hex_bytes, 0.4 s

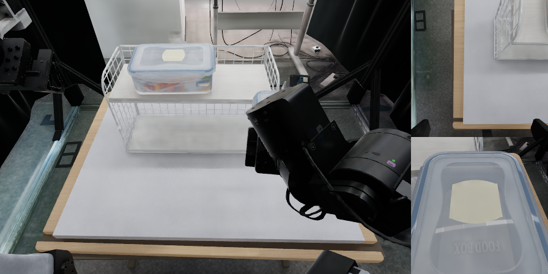R 134 344 286, 10 61 79, 99 -1 -11, 84. L -301 253 336, 1 89 46, 100 0 -2, 95. Camera 569, -1 75 66, 100 1 0

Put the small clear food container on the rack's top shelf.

9635EE83690C81D7442B6800800800800800800002
